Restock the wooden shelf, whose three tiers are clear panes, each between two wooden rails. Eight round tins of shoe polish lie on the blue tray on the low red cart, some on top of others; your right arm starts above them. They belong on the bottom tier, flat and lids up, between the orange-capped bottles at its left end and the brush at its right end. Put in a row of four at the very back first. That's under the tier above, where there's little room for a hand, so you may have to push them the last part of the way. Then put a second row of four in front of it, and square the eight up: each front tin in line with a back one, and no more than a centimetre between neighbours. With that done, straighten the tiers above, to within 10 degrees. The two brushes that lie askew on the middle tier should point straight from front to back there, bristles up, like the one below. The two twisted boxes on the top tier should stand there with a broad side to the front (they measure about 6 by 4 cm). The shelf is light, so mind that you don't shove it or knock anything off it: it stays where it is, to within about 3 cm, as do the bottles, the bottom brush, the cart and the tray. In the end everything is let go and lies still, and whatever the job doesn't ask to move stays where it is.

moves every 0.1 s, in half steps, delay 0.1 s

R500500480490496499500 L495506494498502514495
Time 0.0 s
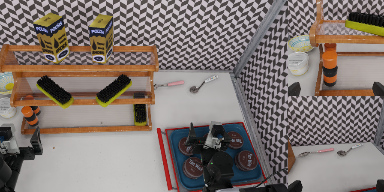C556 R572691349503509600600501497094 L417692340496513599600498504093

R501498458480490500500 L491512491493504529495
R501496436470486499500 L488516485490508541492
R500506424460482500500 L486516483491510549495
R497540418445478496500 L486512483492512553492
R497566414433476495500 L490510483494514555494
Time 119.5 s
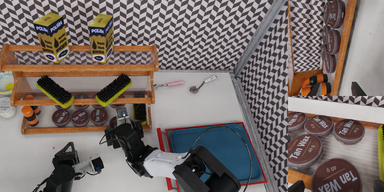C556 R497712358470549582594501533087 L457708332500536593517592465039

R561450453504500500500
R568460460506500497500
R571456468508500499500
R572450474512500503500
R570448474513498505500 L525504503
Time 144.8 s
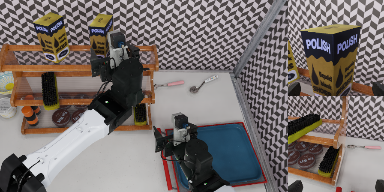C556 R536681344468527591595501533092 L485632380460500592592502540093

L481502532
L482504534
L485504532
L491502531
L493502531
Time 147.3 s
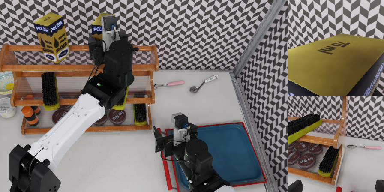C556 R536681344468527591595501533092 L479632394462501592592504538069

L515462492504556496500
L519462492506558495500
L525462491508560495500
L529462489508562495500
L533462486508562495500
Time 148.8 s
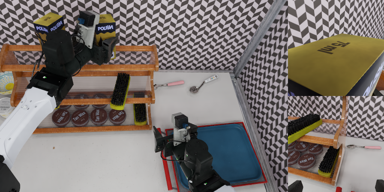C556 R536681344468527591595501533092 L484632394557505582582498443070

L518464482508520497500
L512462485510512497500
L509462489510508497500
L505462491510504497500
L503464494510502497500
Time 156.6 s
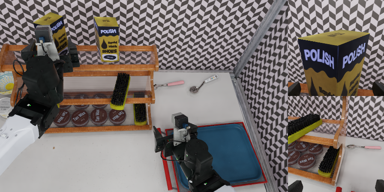C556 R536681344468527591595501533092 L445631382481499598598500519093

L497512532
L500514534494504501500
L501514532494506501500
L501514530494506501500
L502516520494506501500
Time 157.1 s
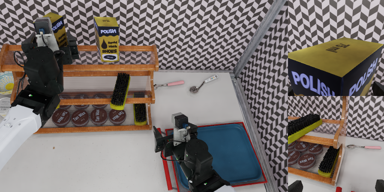C556 R536681344468527591595501533092 L444630389480498598598500520093

L503514510494504501500
L506514503494504501495
L506512501494504501495
L506512501496504500492
L506512501496504500492
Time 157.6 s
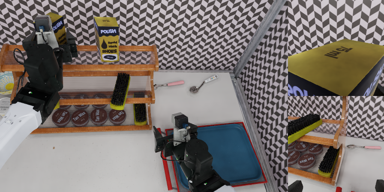C556 R536681344468527591595501533092 L443631391481498598598500519088

L506510501496504500492
L504510502496502500492
L502510502496502498492
L500506500498500498492
L500492500498500498492
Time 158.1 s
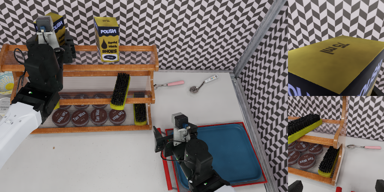C556 R536681344468527591595501533092 L444632391482500598598501518074

L500478500498500500492
L500472500500506500492
L502464500502512498492
L504466498506526497495
L505466493508538497495
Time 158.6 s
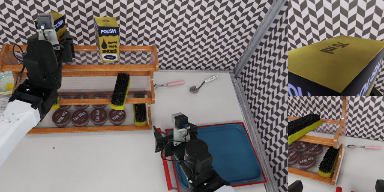C556 R536681344468527591595501533092 L444632392486504599599503514069

L509466491508548495506
L514466484508556495500
L518468480508558495500
L522468478510560495500
L525468475510560497500
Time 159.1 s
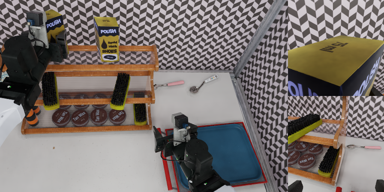C556 R536681344468527591595501533092 L444631393510505599599501490069

L529468473510562497500
L531466472510564497500
L533466474510564497500
L534466478510564497500
L532466476510564497500
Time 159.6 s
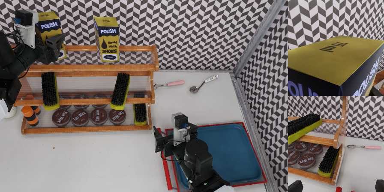C556 R536681344468527591595501533092 L445631391546505589589498454069

L526466477510548497500
L522468478510530499500
L520468480510516499500
L513466487510508499500
L507466489510504499500
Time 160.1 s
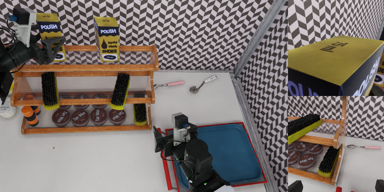C556 R536681344468527591595501533092 L447631390564504577577496436069

L505466491510502499500
L503466494510502499500
L501468494510500499500
L500472496510500501500
L500482496506500501500
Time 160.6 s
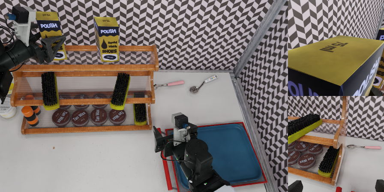C556 R536681344468527591595501533092 L447629389566502575575497434069

L500486496
L500490496
L500492496
L500494496
L500494496
L500494496
L500494496
L500494496
L500494496
L500494496
L502496498
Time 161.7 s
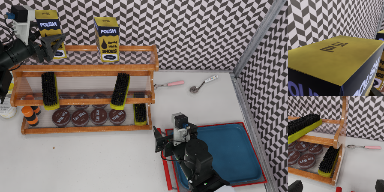C556 R536681344468527591595501533092 L448628389566501575575498434069

hold
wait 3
L500514500
L500524500
L498534500
L498542502
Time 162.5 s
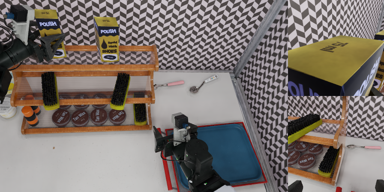C556 R536681344468527591595501533092 L448627389566500575575499434069

L500544502
L500542502
L500532502
L500524500
L500524500498500498524
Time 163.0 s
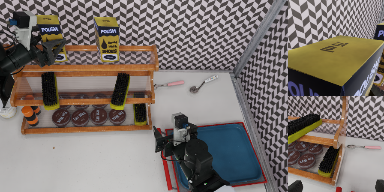C556 R536681344468527591595501533092 L448631389566500575575500434069

L500524500498500498524
L500526502496500498515
L500534504492500499500
L501538506490500499500
L501530506490500499500
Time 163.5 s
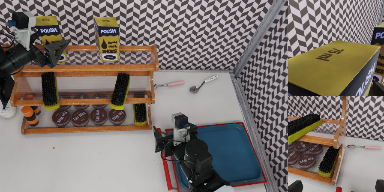C556 R536681344468527591595501533092 L448630388566498575575502434092

L489522495492500499500
L480518482494500499500
L473514471
L466496463
L459478452
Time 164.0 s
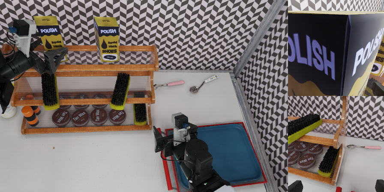C556 R536681344468527591595501533092 L445637386566502575575497434092

L458474442506500499500
L453480435504496502500
L450486433504492502500
L452492433502486502500
L452498433500482504500
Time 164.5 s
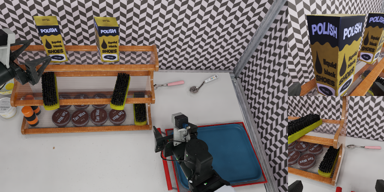C556 R536681344468527591595501533092 L436635374563502578578497437092

L451500435500480504500
L445502438499476506500
L441508442496474504500
L441512442494472505500
L444518444492474505500
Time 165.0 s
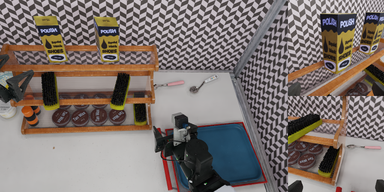C556 R536681344468527591595501533092 L426635360553503585585499447092

L446518450492474503500
L458518464492480503500
L465520472492482501500
L469520475492486501500
L469522477492486501500
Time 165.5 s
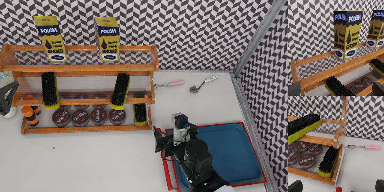C556 R536681344468527591595501533092 L419635350543504590590500457092

L472516479492488503500
L478514486494490503500
L481514490494492501500
L483518490494492501500
L481516488494490501500
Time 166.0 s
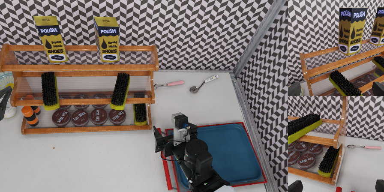C556 R536681344468527591595501533092 L415636346538506592593500462092

L481514488494490501500
L483510490494492501500
L485512496494494501500
L488514499494494501500
L492514501496496500500
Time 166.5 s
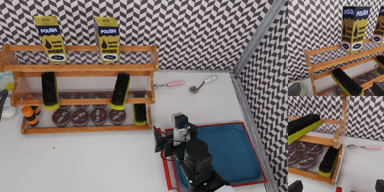C556 R536681344468527591595501533092 L413637343534507594594499466092

L492512501
L492510501
L492506501
L492506501
L496506500
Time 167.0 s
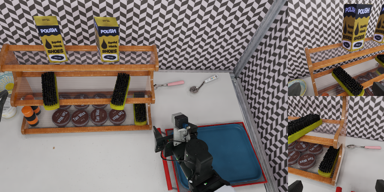C556 R536681344468527591595501533092 L413638343534507594594499466092

L498504500
hold
hold
hold
hold
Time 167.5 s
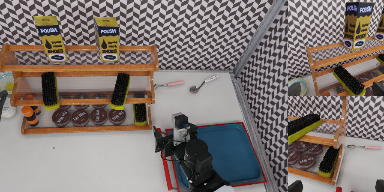C556 R536681344468527591595501533092 L412638343533508594594499467092

hold
R476496503496506498500 L517518504494492501500
R452492507494512499500 L531538507488484503500
R431488512490518497500 L545556507482476504500
R429488516490524497500 L545560507481470506500
R439494517488530497500 L535562510479464506500
R445500516485532496500 L529564511479460506500
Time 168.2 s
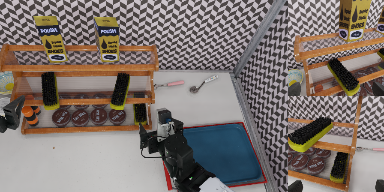C556 R523678345471529591595501530092 L422646344525517595597499474092

R447502514483534496500 L525566511478458504495
R447502514483534496500 L523566510478456502495
R447502510485534494495 L521564512478456500500
R447506508483532494495 L522570514478454498500
R446508506483532492495 L524576514475454497500
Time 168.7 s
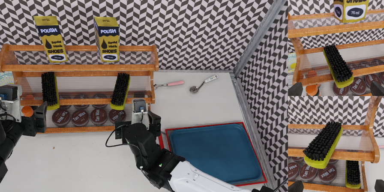C556 R507675349484536592599503516089 L433658345508531595600502492088

R446508506483532492500 L523572512477454496500
R455516513485530492500 L516562518483458494500
R469524515487526491500 L507544527489462495500
R485530514489522489500 L501524530495468494500
R500532514491516489500 L498508534501478494500
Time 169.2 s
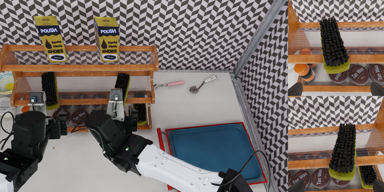C556 R494673352495542591600504503086 L439674347490546588600503509088

R506528515493512491500 L496500533503484494500
R510526515497508492500 L496498535505490493500
R510520517497508494500 L500494534507492493500
R508518519499506494500 L499490532508494495500
R508516521500506496500 L499488532510494495500
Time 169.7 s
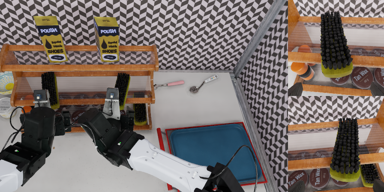C556 R492677355501546589600502499086 L439679351484549586599504516088

R506516521500504496500 L498486534510496495500
R504514522 L498488534510496495500
R500510518 L499486532510496495500
R498506514 L505484526509498493500
R497504510 L506482521509498493500
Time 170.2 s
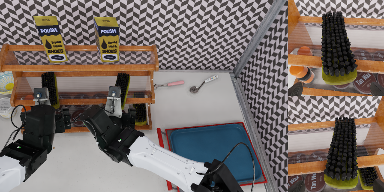C556 R493679357503546589600501497086 L438680353482548586598504518088

R497504508 L506480519508498495500
R499506506 L506482519508498495500
R499506506 L506482519508498495500
R501506506 L504488516506500495500
R500502504 L503494510
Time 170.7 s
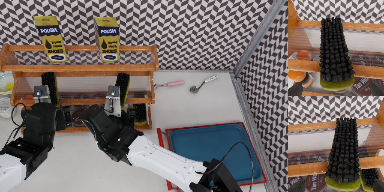C556 R493680358502546589600501497086 L439679355483547587598502518088

L500496504
hold
hold
hold
hold
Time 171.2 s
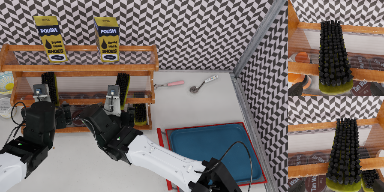C556 R493680359503546589600500497086 L439678356483546587598501518088

R509508511500502498495 L495508513500498500495
R517514522500504498495 L492516523500498500495
R517518530500504498494 L489520531500498500492
R512520533 L491520531500498500494
R503514528502498502494 L495512529502500500493
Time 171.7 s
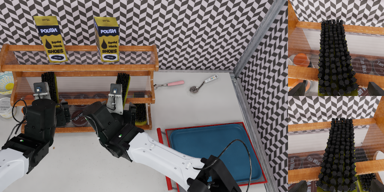C556 R496682362506546588600498494079 L437681359482547587598501520080

R495508525 L497506525
R492502515502496504492 L500502514502502502492
R491502509500496504492 L501500508500502502492
R490500503500496504492 L502498504500502502492
R490496501500498504492 L502498502500502502492
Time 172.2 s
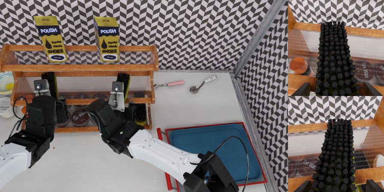C556 R496684365506546589600498494068 L437682363482546587598499521068

R492498501500498504492 L500502500498502502492
R494498501500498504492 L500504498498502504492
R494502501498498502492 L500504498498502504492
R496504500498498502492 L500506498498502502492
R498494500498498500492 L500496498498502502492
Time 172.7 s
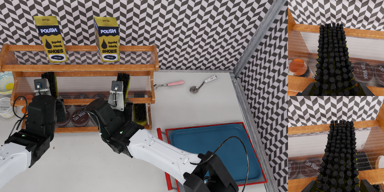C556 R495683366505545589600499495053 L437681363483546587598499520052

R500486500500498500492 L498486496498504502492
R504484500500484500492 L493486493498518502495
R508484499500472500495 L489486487500530500495
R510490499500466500495 L488490481500534500506
R511492495500464500506 L496496480502534500500
